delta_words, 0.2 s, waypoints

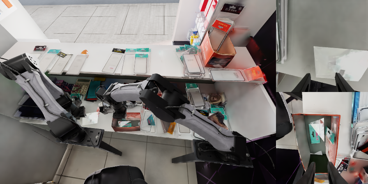R -132 667 262, 1 100 -1, 4 1 100, 24. L -445 776 296, 0 100 -1, 97 0 24, 45. Camera 474, -5 84 53, 100 6 0

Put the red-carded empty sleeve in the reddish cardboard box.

R right 1 down 3 near 1 tipaway 0 open 1 L left 9 down 7 away 3 cw 1 open 1
